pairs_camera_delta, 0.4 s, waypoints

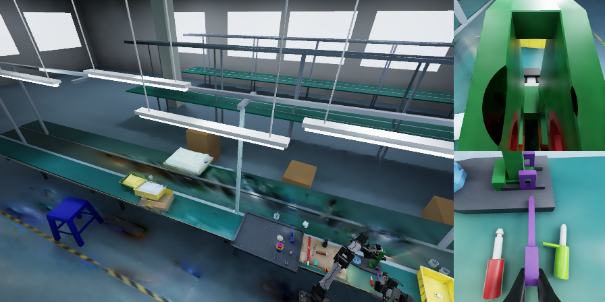R 1159 1022 1613, 30 26 92, 90 23 -36, 14. L 1184 846 1686, 82 58 -4, -39 50 -78, 27. Camera 1754, 0 -84 -54

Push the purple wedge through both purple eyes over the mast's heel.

R: position x=+1 y=-9 z=+2 rotation rx=+2.8 ry=-0.1 rz=-1.8 grip=-14 | L: position x=+0 y=+0 z=+0 rotation rx=+0.2 ry=+0.2 rz=+0.0 grip=-27
